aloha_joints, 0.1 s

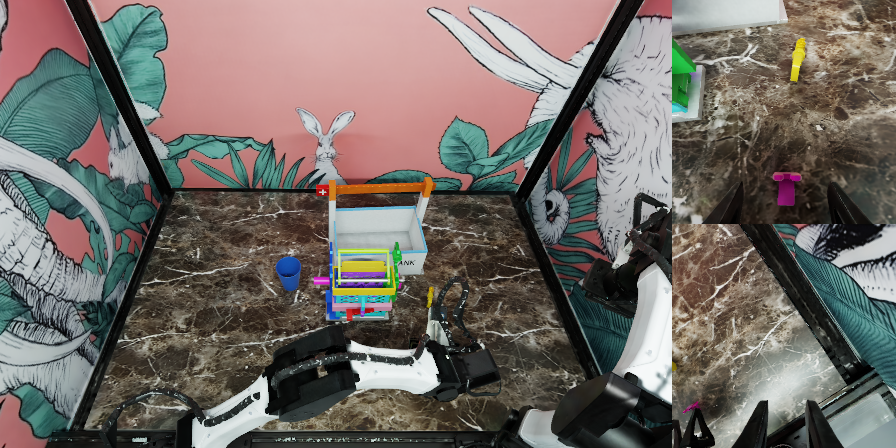R joints -36 76 83 -78 0 0, 219 -460 252, 27 -19 -94, -58 -81 0, 26. L joints -78 137 104 -37 -43 -64, 215 -178 43, 71 -10 -70, -12 -99 2, 57. Camera -136 48 887, 64 -1 -76, 0 -100 1
[-1.362, 2.391, 1.809, -0.647, -0.758, -1.123, 0.61, -0.630, 1.318, 1.451, -1.359, 0.001, -0.004, 0.28]

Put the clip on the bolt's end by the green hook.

[-1.346, 2.425, 1.813, -0.611, -0.743, -1.084, 0.63, -0.630, 1.318, 1.451, -1.359, 0.001, -0.005, 0.28]
